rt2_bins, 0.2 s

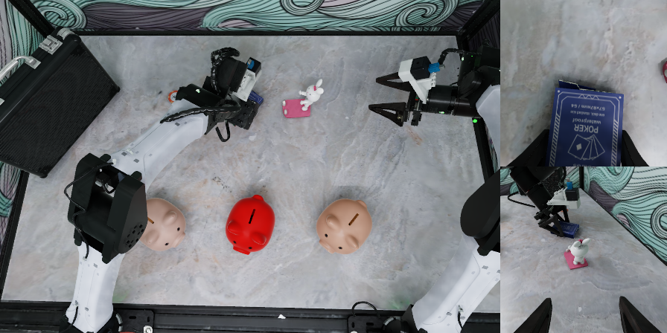R 497 -273 125, 29 89 -34, 95 -31 0, 63. L 518 30 18, 45 -22 -87, -49 -87 -3, 65. Camera 137 -17 758, 29 3 -96, 2 -100 -2

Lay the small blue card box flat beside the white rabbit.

0 128 128 128 128 128 128 88 128 128 128 129 128 128 114
